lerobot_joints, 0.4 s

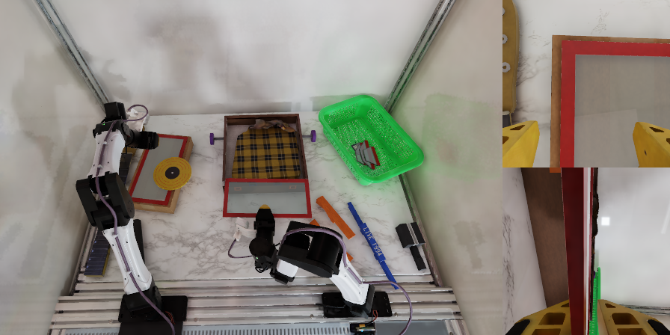R joints 66 124 34 80 68 -81, 293 -39 72, 100 -5 -7, 7 2 100, 12. L joints 14 131 117 -48 14 18, 555 391 119, 51 -13 -85, -15 -99 5, 60. Camera -104 1 986, 52 0 -85, -2 -100 -1
{"right_j1.pos": 66.5, "right_j2.pos": 124.3, "right_j3.pos": 34.2, "right_j4.pos": 79.7, "right_j5.pos": 67.7, "right_j6.pos": -81.0, "right_grip.pos": 13, "left_j1.pos": 14.0, "left_j2.pos": 130.5, "left_j3.pos": 117.1, "left_j4.pos": -47.5, "left_j5.pos": 13.7, "left_j6.pos": 17.8, "left_grip.pos": 64}

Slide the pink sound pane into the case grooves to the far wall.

{"right_j1.pos": 65.1, "right_j2.pos": 124.7, "right_j3.pos": 34.9, "right_j4.pos": 79.4, "right_j5.pos": 65.7, "right_j6.pos": -81.6, "right_grip.pos": 12, "left_j1.pos": 14.0, "left_j2.pos": 130.5, "left_j3.pos": 117.1, "left_j4.pos": -47.5, "left_j5.pos": 13.7, "left_j6.pos": 17.8, "left_grip.pos": 65}
